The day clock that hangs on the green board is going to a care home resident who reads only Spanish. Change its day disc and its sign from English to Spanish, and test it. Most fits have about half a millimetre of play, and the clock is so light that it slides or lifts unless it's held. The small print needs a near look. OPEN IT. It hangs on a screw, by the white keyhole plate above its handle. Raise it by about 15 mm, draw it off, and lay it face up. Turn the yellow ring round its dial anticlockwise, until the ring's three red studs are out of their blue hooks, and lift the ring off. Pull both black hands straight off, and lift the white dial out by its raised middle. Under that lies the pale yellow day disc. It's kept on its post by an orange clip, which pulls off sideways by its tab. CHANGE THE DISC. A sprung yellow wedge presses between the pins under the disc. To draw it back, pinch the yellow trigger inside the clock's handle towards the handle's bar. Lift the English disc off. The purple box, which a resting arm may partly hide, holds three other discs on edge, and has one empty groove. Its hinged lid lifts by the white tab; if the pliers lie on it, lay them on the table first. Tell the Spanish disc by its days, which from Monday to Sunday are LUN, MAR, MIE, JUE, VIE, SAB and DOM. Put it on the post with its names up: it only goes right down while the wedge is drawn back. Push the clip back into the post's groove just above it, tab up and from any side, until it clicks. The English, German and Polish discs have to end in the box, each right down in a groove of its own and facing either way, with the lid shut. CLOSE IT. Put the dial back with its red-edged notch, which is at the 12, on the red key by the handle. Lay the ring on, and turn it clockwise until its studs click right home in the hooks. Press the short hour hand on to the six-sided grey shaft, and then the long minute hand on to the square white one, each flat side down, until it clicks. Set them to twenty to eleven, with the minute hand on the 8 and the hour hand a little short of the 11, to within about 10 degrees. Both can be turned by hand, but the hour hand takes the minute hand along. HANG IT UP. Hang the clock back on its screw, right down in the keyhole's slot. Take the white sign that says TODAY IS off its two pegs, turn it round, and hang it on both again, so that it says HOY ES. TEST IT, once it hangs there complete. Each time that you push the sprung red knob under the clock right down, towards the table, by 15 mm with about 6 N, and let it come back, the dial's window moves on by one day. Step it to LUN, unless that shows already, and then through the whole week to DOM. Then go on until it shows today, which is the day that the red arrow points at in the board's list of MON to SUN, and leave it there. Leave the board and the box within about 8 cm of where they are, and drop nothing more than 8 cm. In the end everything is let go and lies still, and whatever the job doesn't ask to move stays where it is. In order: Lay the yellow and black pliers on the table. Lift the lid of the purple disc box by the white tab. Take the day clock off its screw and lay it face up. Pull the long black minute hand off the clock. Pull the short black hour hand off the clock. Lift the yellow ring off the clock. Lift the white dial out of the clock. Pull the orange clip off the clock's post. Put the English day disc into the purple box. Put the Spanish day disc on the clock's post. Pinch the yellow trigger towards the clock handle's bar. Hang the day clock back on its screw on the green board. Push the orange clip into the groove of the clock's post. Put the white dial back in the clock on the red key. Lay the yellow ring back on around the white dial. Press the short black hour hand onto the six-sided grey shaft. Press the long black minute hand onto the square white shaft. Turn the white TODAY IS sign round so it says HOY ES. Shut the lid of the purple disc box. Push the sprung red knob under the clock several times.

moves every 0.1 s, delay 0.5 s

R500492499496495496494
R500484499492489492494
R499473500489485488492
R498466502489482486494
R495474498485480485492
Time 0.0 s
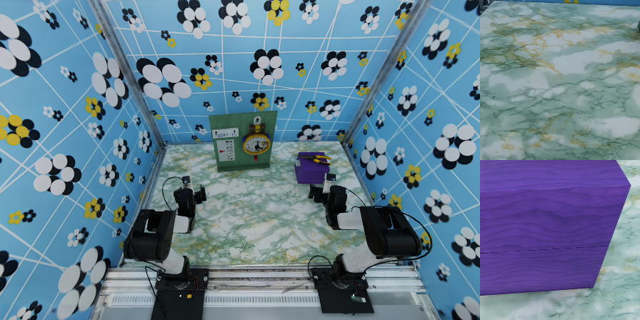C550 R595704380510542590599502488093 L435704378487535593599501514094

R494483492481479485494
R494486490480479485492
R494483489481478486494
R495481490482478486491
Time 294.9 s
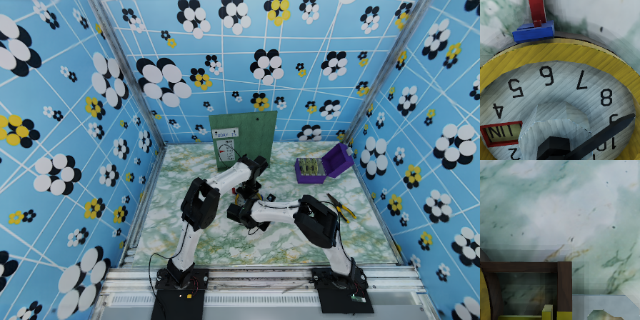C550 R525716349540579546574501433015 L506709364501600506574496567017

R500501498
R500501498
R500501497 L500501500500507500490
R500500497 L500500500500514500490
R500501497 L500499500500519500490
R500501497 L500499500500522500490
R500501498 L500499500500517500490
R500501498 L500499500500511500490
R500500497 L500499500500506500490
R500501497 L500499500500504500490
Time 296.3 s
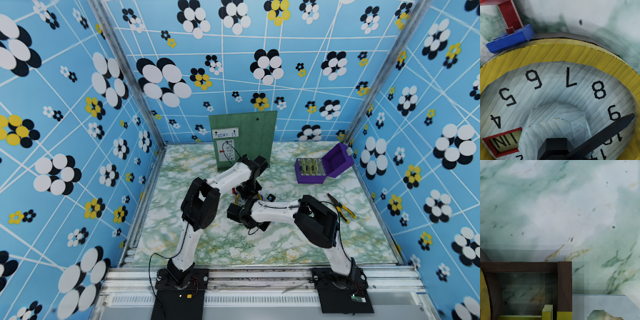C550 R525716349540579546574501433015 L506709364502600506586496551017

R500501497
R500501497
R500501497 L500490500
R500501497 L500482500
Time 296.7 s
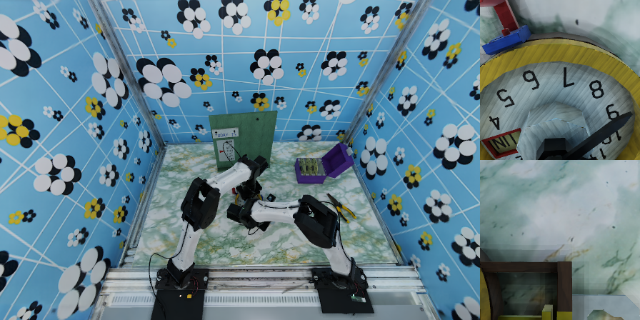C550 R525716349540579546574501433015 L506709364502600506587495549036

R500501498 L500474500
R500500498 L499469499
R500500498 L498478497
R500500497 L497486496
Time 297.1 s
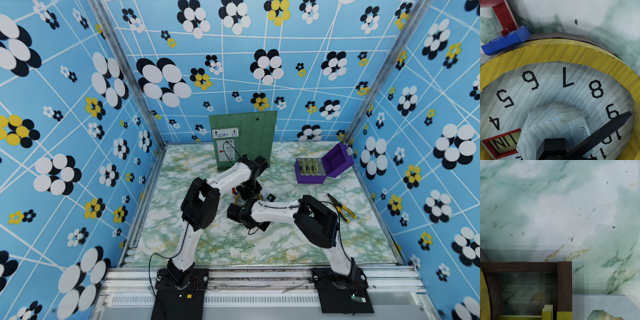C550 R525716349540579546574501433015 L506709364502600506587495549036

R500501497 L497492496
R500501497 L498492497
R500500498 L500492499
R500501497 L500492500
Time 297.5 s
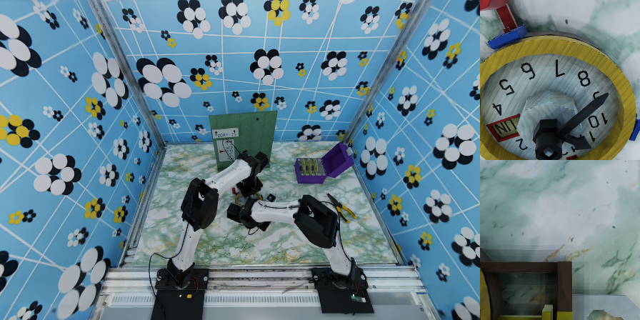C550 R525716349540579546574501433015 L506703365503600507587494548036

R500501497 L500493500
R500501497 L500495500
R500501497 L500496500
R500501498 L500496500
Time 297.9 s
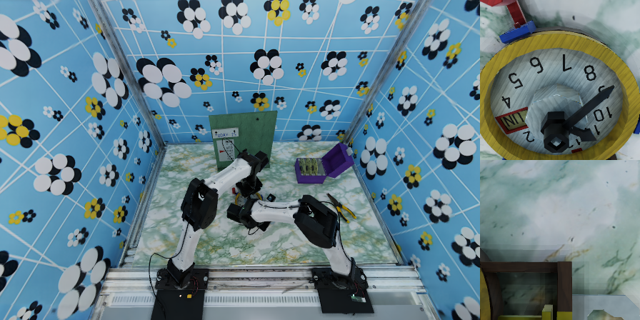C550 R525716349540579546574501433015 L506702364501600505587496548036

R501501497 L501496500
R500500497 L501497500
R500501497 L500497501
R500501497 L500497501
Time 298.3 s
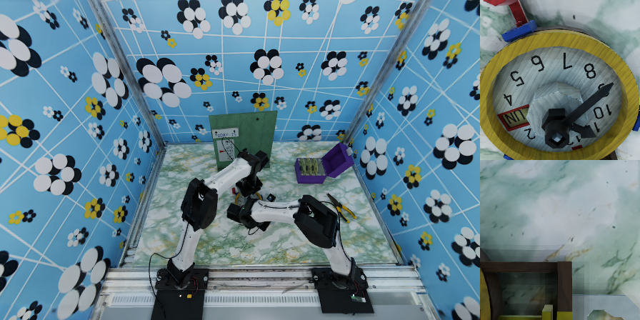C550 R525716349540579546574501433015 L505701364501600505587497549036

R500501497 L500497500
R500501497 L501497500
R501501498 L501498500
R501501498
R500501497
R500501497
R500501497
R500500497
R500501497 L487494502
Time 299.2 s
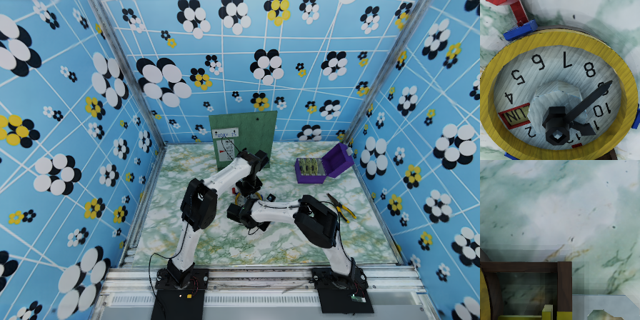C550 R525716349540579546574501433015 L505700364501600505587496548036

R501501497 L473487504
R501501498 L461482505
R500500497 L466488502
R500501497 L466492498500506501500
R501501497 L464495496502510501500
R500501497 L470496496502511500500
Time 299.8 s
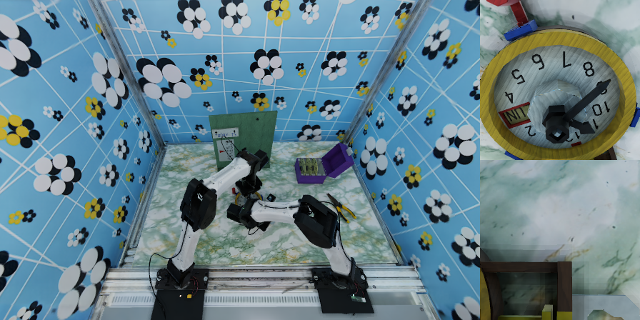C550 R525716349540579546574501433015 L505700364502600506587496549036

R500501498 L470492501507514497500
R500501497 L470493503511518496500
R501485498499500500490 L471496501512520496500
R501470499500499499490 L475494504513520496500
